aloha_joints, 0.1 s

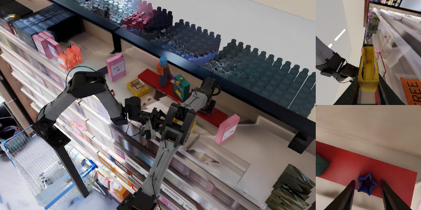R joints 11 145 121 -35 -3 -5, 597 -178 48, 50 15 -86, 29 -96 0, 57. L joints -43 137 63 72 24 82, 367 -134 106, 40 -92 -3, -15 -3 -99, 36. Camera -190 -532 1023, 50 42 -75, 64 -77 0
[-0.754, 2.383, 1.093, 1.249, 0.411, 1.439, 0.39, 0.187, 2.535, 2.116, -0.612, -0.054, -0.090, 0.61]

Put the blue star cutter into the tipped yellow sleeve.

[-0.754, 2.383, 1.093, 1.249, 0.411, 1.439, 0.00, 0.188, 2.554, 2.123, -0.618, -0.055, -0.089, 0.61]
